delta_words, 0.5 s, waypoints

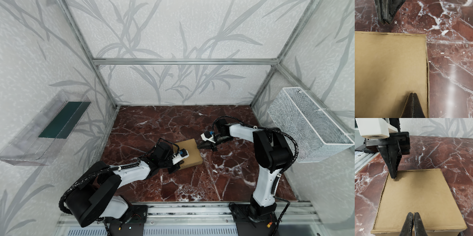R 130 708 364, -90 38 -21, -22 3 97, 0. L 26 736 284, 73 63 26, 32 1 -95, 0. Camera 798, 0 77 64, 100 0 0

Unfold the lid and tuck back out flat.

R right 0 ccw 1 L left 18 down 27 away 8 tipnear 4 ccw 1 tipleft 4
